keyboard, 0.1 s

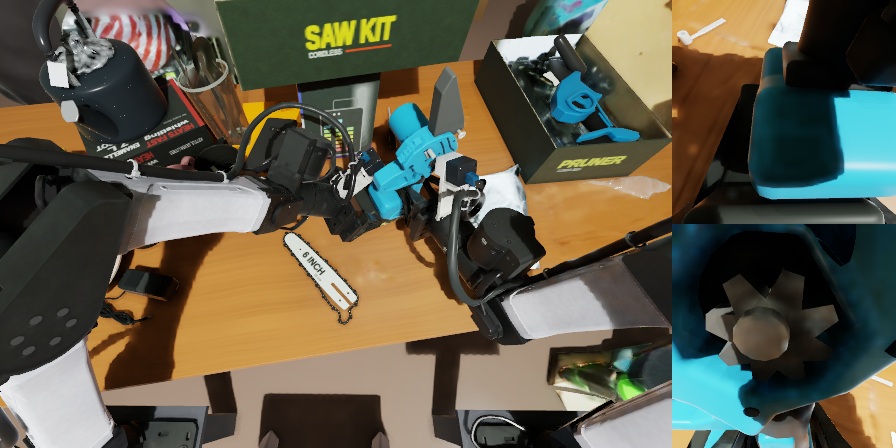R 127 424 322, -41 6 91, 91 5 41, 39. L 53 502 324, 74 62 28, 38 -4 -92, 81. Camera 556, 0 87 49, 100 1 0

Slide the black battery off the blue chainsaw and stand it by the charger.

R> d4 w2 e1 x39 L> a7 f1 s3 x40
